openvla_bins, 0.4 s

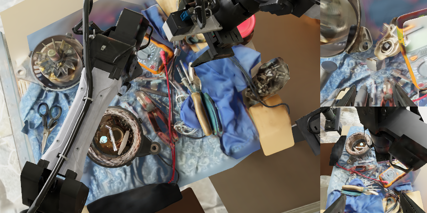R 49 -115 789, -63 40 67, -41 -90 16, 76. L -104 -68 972, -13 5 99, 84 -52 14, 53. Camera 1036, 0 -17 -99

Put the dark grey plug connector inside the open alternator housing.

128 128 128 128 128 128 212 128 128 140 129 126 124 149
